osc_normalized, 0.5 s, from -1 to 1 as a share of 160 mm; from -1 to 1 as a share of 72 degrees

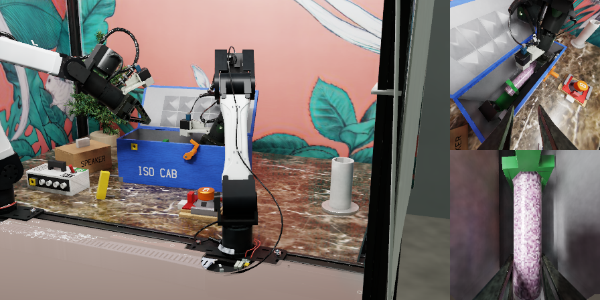R 394 -66 56, -4 46 -89, 100 7 -1, 38. L 301 68 193, 55 -56 -62, -71 -70 1, 38. Camera -973 -642 518, 90 34 -27, 35 -94 0

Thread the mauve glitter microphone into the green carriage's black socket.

[-0.012, 0.183, -0.015, 0.009, -0.003, 0.003, 1.00, 0.000, 0.000, 0.000, 0.000, 0.000, 0.000, 0.16]
